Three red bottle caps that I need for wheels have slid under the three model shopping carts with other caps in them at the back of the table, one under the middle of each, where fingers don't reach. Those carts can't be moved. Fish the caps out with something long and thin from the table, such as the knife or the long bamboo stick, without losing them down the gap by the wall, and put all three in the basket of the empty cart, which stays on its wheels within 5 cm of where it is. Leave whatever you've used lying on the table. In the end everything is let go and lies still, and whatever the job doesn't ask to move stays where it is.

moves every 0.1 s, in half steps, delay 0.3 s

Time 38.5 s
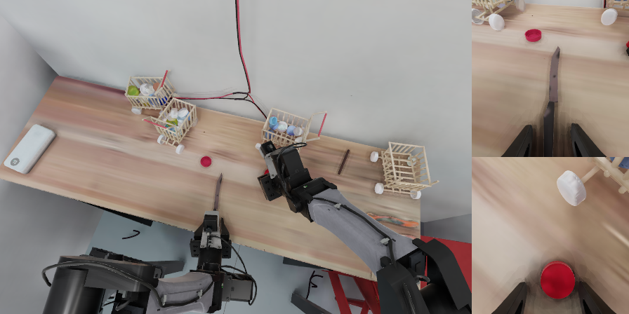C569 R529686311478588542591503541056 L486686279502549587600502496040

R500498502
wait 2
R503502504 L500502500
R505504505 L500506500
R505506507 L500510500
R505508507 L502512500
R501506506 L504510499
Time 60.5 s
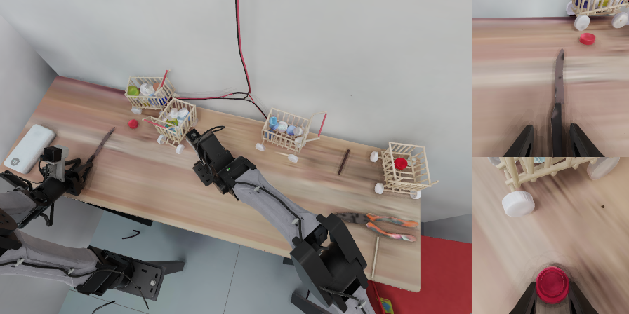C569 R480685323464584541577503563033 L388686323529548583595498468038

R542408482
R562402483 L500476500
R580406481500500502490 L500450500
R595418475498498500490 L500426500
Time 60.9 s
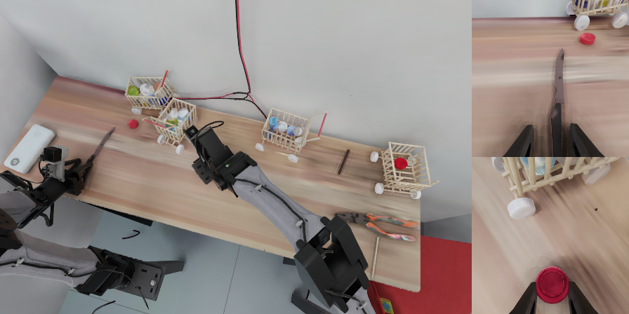C569 R481681323465585539578502563033 L388686323529548583595498468038

R572430481 L496428503
R569436475500494500490 L509438517498502502500
R567438468498490500490 L527456526494504499500
R578436461496490501490 L539456534491504497500
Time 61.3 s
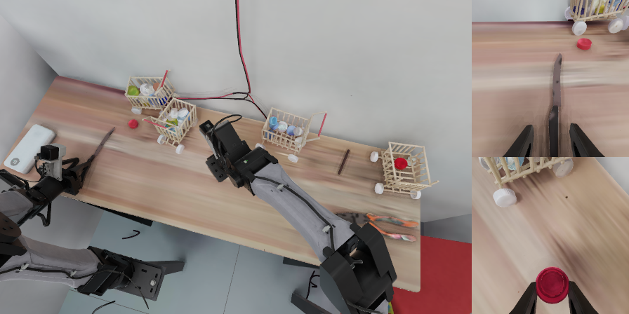C569 R495673322469586540581502559033 L388679324528548583595500468038

R564434470498492502490 L530458533494502499500
R566434470499492504490 L534464543494500501508
R567438466498490502490 L540472552492500501508
R580442457496490501490 L555474565492502501500
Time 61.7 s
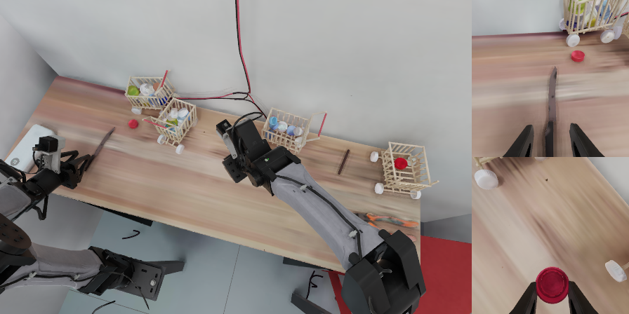C569 R506669320472588538582501558033 L393675327532549581593500463038

R567444464496490503490 L535470559497500505500
R566442462496490503490 L528466564499496506505
R568446459496488503490 L529466570499496508505
R579448453494490501490 L543466582497500509500
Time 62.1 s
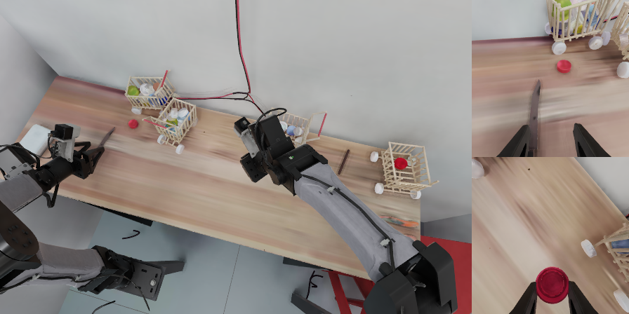C569 R518665319473589538582501557033 L403675334537553576591496458046

R566450458496490501490 L532472567499498506500
R563448456496490501490 L525486560497496505505
R564450452494488501490 L524496557497494505505
R578450447492488501490 L534498567497496505500
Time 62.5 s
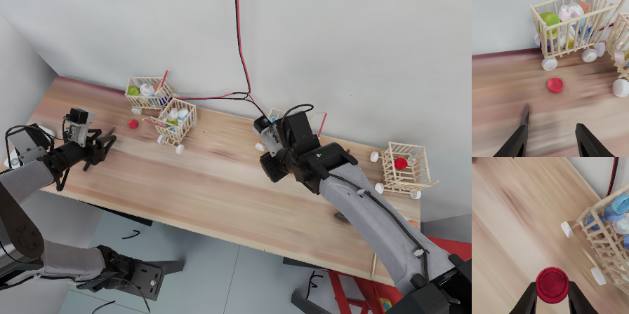C569 R529662317475590536583501556033 L411672343539555574589498454050

R564454452494490503490 L525490559501496506500
R562456452494488501490 L511500551503494506500
R562458448494486501490 L502512544505492505500
R574456448494484499490 L506524546505494503500
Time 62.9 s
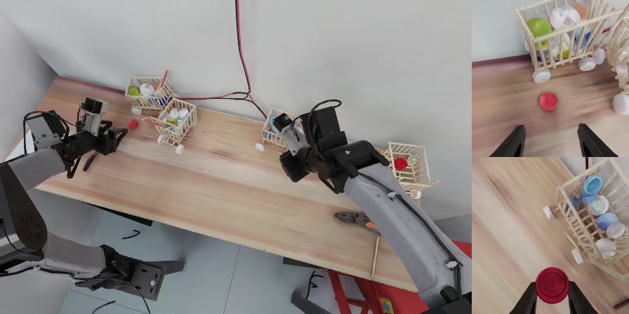C569 R541658315477591535583500555033 L417675349540559570588496453055

R585452452495482497490 L508528543507494505500
R584452456495476495490 L504526542509494504500
R562454460495474495490 L499516539511494504500
R560450473498466490490 L497514531509494504500
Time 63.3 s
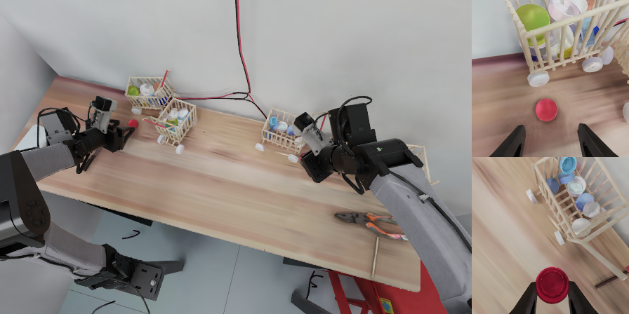C569 R553655313479592532583499556033 L419682351540561569588495453055

R562452485502458487490 L499514527509496504500
R546464484500462490490 L500506522507496505500
R552480486496460487490 L501500518507496503500
R555490488493454481490 L501494514505496503500
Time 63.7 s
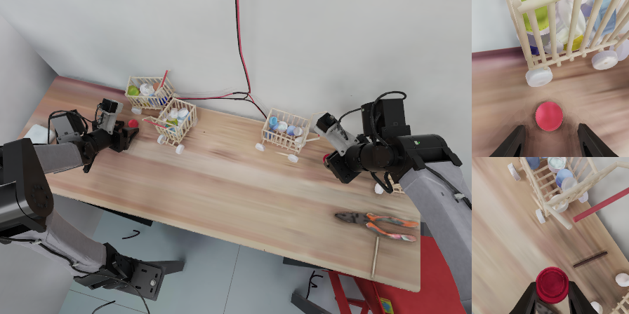C569 R564652312482594529578495562033 L419686354539560570589496454055

R572488495492450477490 L502494512505496503500
R585484497493448473490 L502496510
R588484492493448473490 L502496510
R585486487491448473490 L501498508
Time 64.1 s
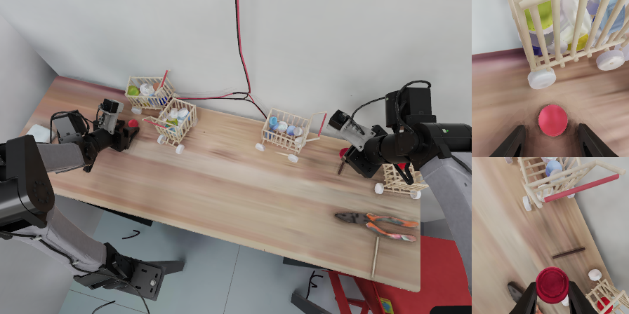C569 R574649315486595528567488574033 L418687355539559571589498454055

R557490478491460481490 L501500504
R557496469490468488490
R562500462488474492490
R569500465489478494490
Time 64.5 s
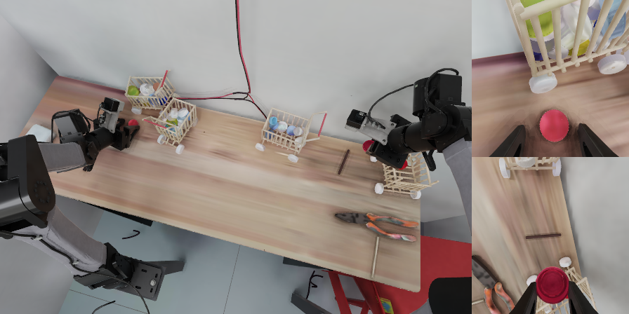C569 R589648319495596526548479586033 L418686356537558573589500455055

R577504464489482498490
R568506461488484500490
R558506459488486502490
R546502463489488504490
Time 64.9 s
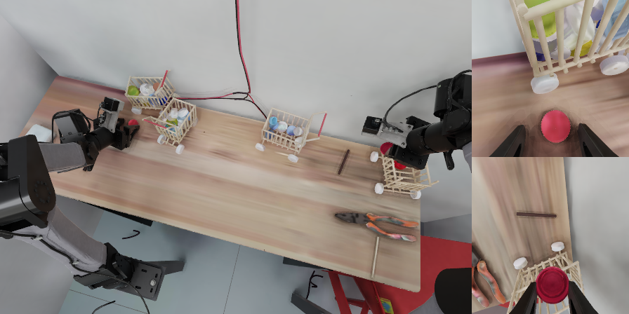C569 R601650317498597523541480589033 L418686356536558573590500456055

R521496468491488506490
R511500472491490508490
R505504473491490508490
R506506475491492508490
